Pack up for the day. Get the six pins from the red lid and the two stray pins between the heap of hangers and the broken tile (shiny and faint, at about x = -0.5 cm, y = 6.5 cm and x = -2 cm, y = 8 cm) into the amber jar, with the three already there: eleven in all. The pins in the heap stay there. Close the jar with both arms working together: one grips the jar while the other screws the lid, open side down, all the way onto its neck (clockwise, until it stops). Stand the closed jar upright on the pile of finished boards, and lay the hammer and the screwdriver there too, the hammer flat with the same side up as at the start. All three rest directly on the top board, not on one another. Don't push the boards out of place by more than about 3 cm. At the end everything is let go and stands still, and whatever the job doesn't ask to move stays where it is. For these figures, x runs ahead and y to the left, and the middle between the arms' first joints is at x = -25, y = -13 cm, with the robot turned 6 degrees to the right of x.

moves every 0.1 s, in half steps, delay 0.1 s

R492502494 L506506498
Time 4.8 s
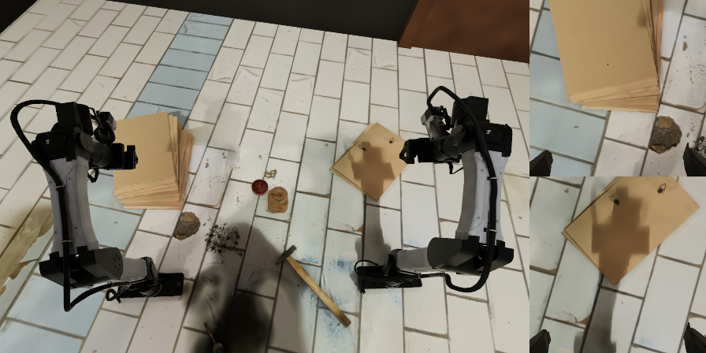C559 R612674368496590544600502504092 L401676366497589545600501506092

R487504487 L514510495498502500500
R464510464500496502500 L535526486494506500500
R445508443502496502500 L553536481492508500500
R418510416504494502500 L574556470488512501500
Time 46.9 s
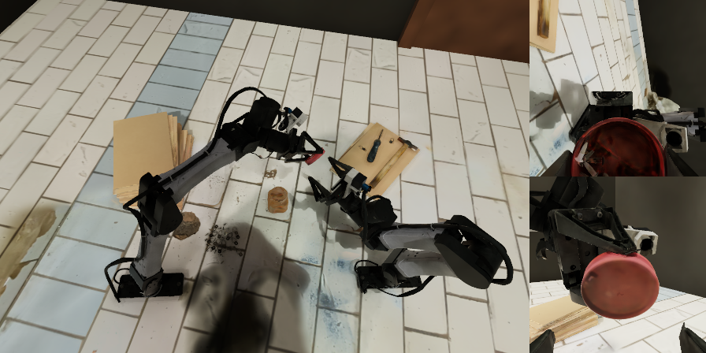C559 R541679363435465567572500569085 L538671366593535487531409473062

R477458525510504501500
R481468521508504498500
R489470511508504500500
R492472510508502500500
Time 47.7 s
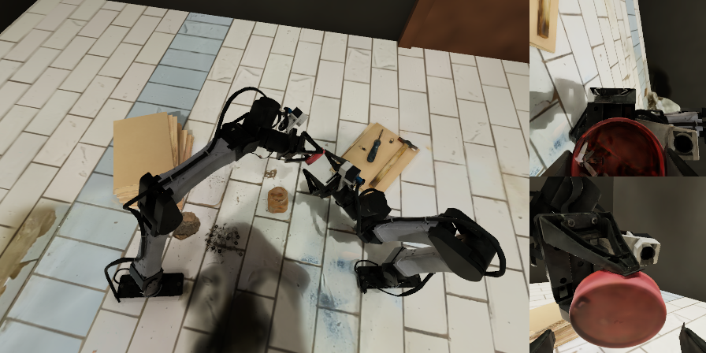C559 R538676367436464568573498568085 L538671366593535487531409473062

R496480504506502500500
R498490502
R500494500
hold
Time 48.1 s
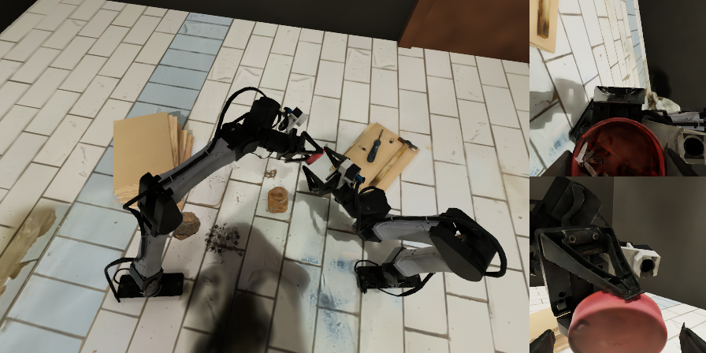C559 R537674367436462567574497568085 L538671366593535487531409473062

hold
hold
hold
R500496500500500502460
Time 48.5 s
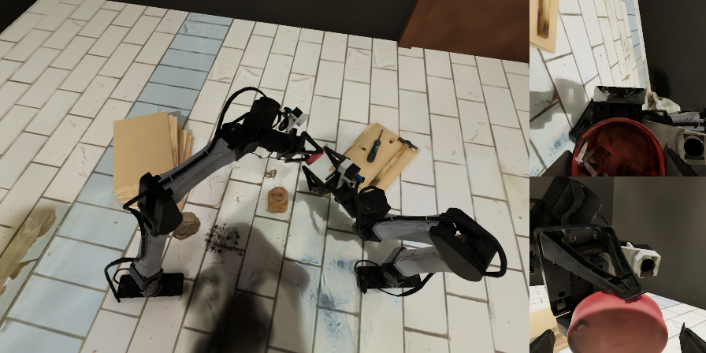C559 R537674367436463567574496568085 L538671366593535487531409473062

R500496498500500502460
R500498498500500502460
R500498500500500500460
R500498500500500500460
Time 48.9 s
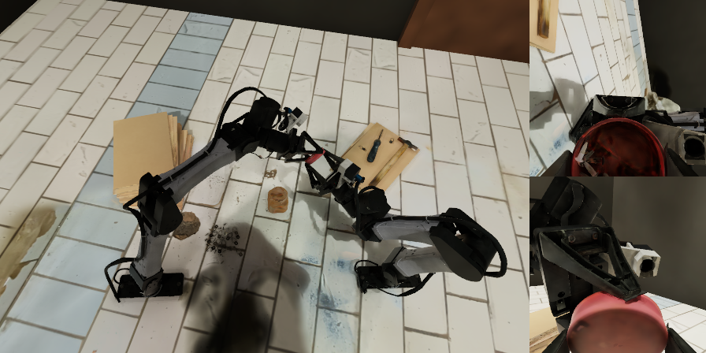C559 R537674367436463568574496567063 L538671366593535487531409473062

R500498498500500500460
hold
hold
L500500500500500500530
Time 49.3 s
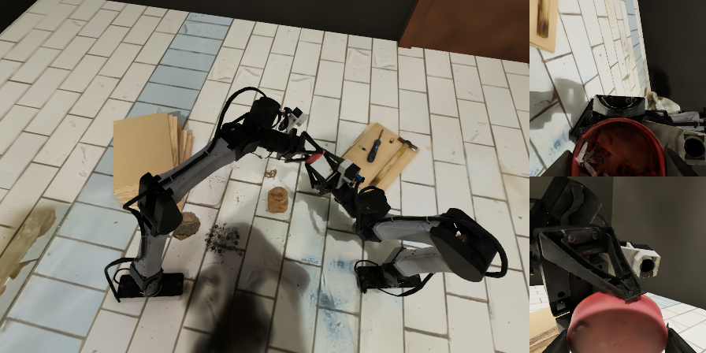C559 R537674367437463568574496567063 L538671366593535486531409473062

L498500500500500500530
L500500500500500500524
hold
L492496504
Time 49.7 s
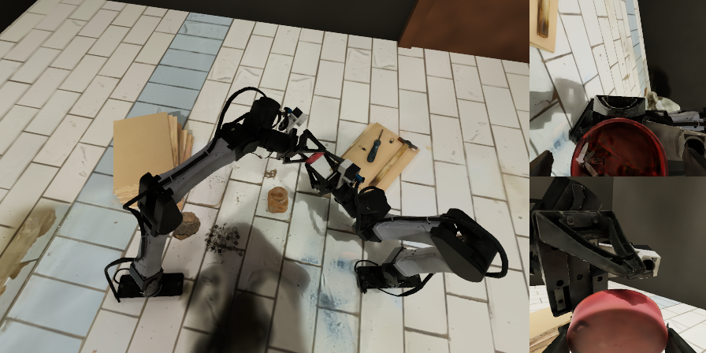C559 R537674367436463568574496567063 L538671366593535486531409473091

L484494507
L457490514508500504500
L431484522516500505500
L394488529536502506500
R502496500 L369492525554504505500
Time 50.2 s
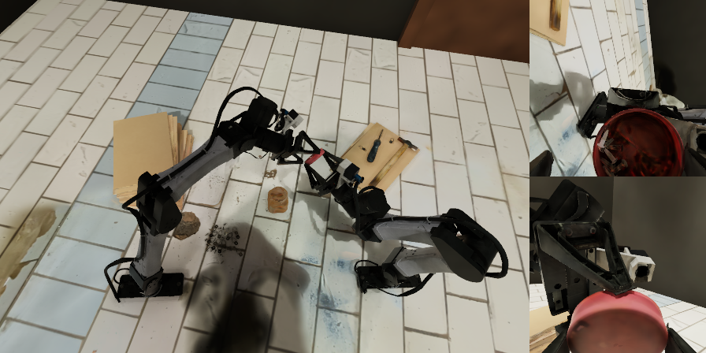C559 R537675367436464568574496568063 L533674367590540485535410473091

R504492500 L351530516570506506500
L358564497580510506500
L375600484586516504500
L385622484588516502500
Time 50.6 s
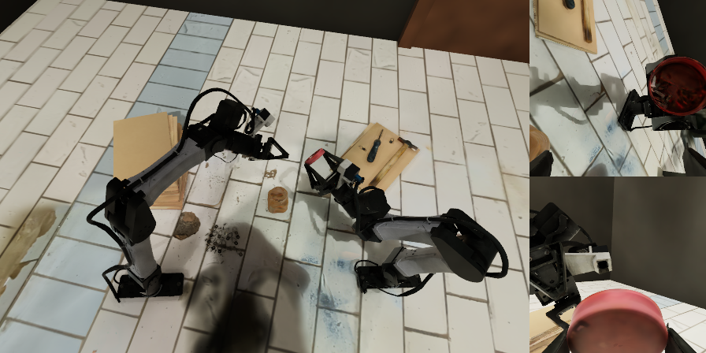C559 R537674367436463568574496568063 L511681370589545496536423447091

L395636485586518496500
L401646479585520492500
L413652474581524488500
L424654466577530484500
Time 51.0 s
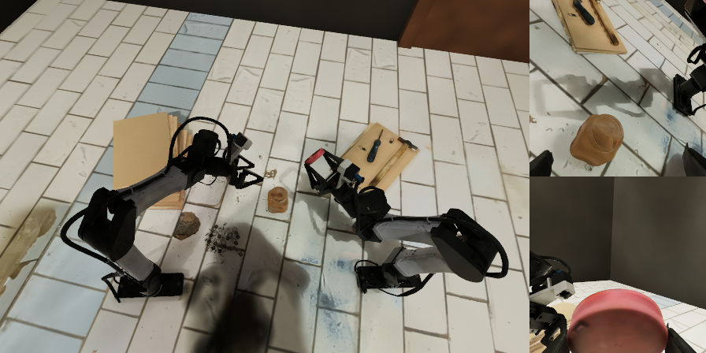C559 R537674367436463567574496568063 L495703370592538510527455415091

L454648462567534481500
L478660459551534483500
L504638456531530488500
L516610461516522493500
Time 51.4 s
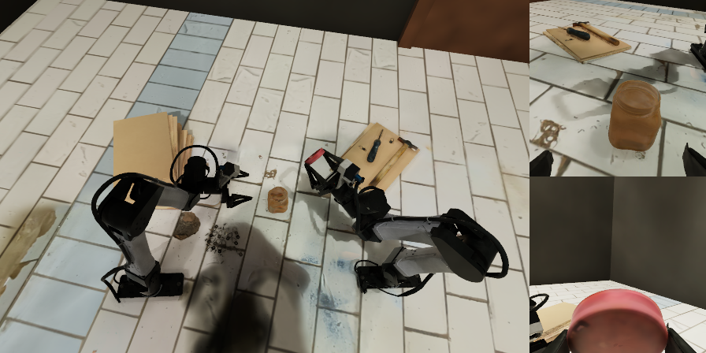C559 R537674367436463567574496568063 L490726369597521509510493401091

L518564469508514496500
L515538473502508500500
L509514480
L505504488
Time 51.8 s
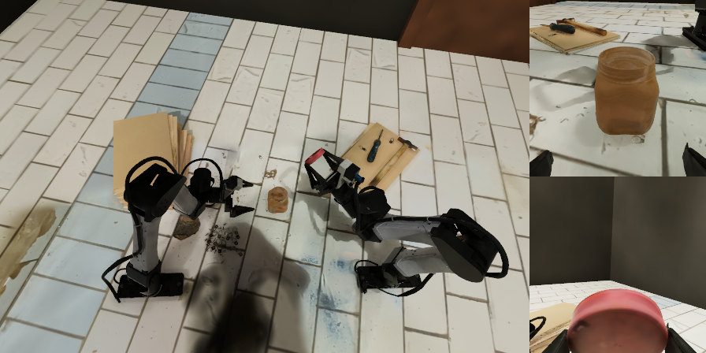C559 R537674367436463567574496568063 L493737366598518503503498400091

L500502492
L500502492
L500502492
L500502492
L498504492
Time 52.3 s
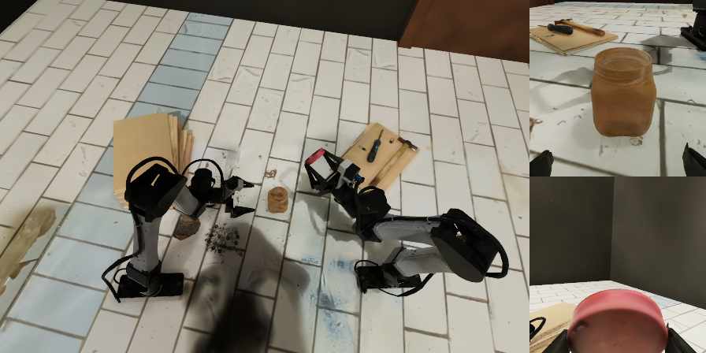C559 R537674367436463567574496568063 L493737366598518502503498400091

L496504494
L496506494
L496506494
L496504496
